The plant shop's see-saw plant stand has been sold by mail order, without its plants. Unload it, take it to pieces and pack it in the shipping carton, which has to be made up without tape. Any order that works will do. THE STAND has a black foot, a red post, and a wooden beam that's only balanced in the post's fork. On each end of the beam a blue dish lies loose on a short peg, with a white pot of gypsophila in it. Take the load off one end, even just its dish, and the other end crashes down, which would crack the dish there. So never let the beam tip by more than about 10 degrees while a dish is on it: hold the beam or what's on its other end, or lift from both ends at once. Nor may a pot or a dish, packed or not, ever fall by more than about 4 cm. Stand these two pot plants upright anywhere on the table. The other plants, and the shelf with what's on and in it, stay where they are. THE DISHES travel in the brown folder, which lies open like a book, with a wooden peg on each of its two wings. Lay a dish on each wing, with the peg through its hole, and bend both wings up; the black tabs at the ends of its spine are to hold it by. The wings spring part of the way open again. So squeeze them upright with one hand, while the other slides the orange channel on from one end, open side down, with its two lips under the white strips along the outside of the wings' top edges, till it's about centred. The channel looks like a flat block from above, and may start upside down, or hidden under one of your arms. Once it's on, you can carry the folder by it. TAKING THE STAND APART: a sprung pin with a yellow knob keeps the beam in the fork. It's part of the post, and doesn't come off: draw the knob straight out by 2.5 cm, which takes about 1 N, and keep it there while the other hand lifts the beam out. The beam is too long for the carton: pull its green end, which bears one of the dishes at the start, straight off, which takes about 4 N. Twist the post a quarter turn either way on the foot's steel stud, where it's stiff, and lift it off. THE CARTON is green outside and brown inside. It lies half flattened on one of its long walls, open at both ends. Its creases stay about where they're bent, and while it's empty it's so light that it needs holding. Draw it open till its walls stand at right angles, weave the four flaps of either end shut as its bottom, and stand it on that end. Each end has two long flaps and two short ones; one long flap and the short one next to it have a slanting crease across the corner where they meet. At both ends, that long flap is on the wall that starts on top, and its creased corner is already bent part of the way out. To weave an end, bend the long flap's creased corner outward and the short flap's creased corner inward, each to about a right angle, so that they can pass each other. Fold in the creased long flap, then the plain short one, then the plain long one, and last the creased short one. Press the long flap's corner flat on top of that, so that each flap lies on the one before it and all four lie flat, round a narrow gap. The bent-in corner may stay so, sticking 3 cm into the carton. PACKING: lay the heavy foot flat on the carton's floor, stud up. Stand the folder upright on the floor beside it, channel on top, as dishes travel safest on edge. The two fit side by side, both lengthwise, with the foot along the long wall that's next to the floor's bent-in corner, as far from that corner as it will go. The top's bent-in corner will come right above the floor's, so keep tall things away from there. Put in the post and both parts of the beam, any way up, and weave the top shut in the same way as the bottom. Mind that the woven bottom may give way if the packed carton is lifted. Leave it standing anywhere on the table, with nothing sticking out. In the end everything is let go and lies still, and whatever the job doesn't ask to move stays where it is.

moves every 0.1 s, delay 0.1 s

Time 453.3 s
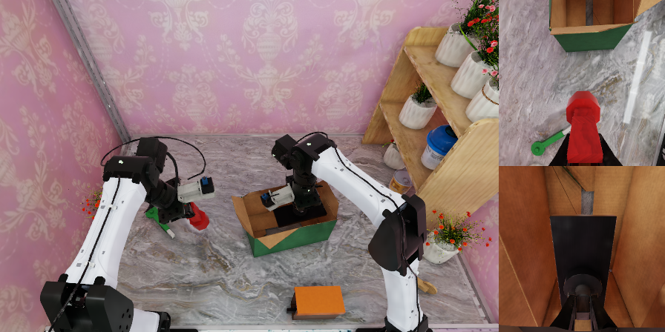C551 R538689363506600501475501597016 L463669349539591517524508403022

R503523495490500499490
R503524494490500499490
R504524494490500499490
R504522493491500500490
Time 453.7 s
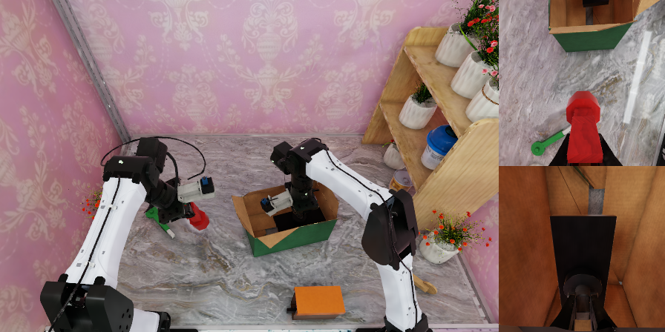C551 R538698363508599492476509597016 L463669349539591517524508403022

R504519493492500500490
R504515493493500500490
R503513493493499500490
R504512493493499500490
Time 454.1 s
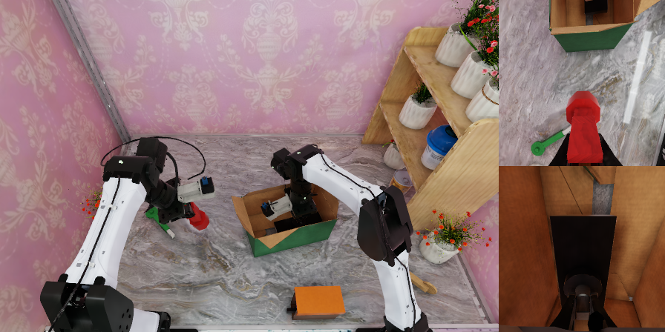C551 R539705363508599488476514596016 L463669349539591517524508403022

R505512492493500499490
R506511491493500499490
R506509491493500499490
R505507491494500499490
